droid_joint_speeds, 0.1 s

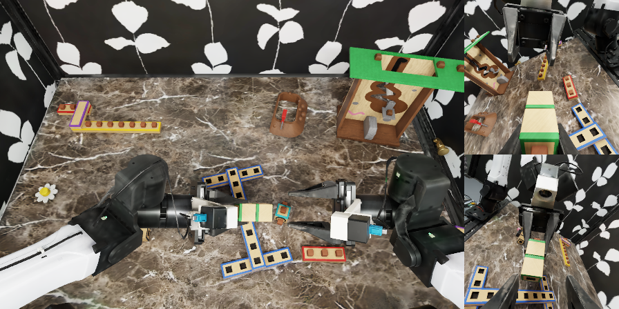R joints 12 57 26 9 -74 -55, 192 -99 227, 6 99 -10, 84 0 55, 49. L joints -39 72 34 15 42 44, 200 -5 196, 10 -95 -29, -90 4 -44, 31. Camera 1 5 712, 53 1 -85, 0 -100 -1

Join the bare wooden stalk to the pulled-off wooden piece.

[-0.01, 0.04, 0.03, -0.04, -0.02, -0.08, 0.46, 0.00, 0.08, 0.47, -1.18, -0.22, 0.55, 1.00]
